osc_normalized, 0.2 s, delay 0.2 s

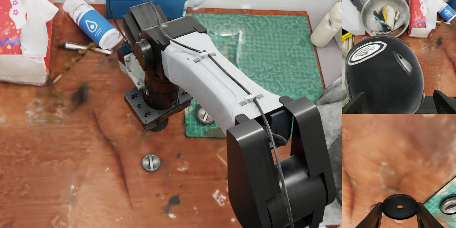R 362 -76 48, 3 1 -100, 53 -85 1, 47. L 281 279 299, 47 2 -88, 1 -100 -2, 92. Camera 8 0 798, 43 -13 -89, -6 -99 11

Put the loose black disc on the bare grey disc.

[0.001, -0.171, 0.006, -0.008, 0.021, -0.003, 0.29, 0.000, 0.000, 0.000, 0.000, 0.000, 0.000, -1.00]
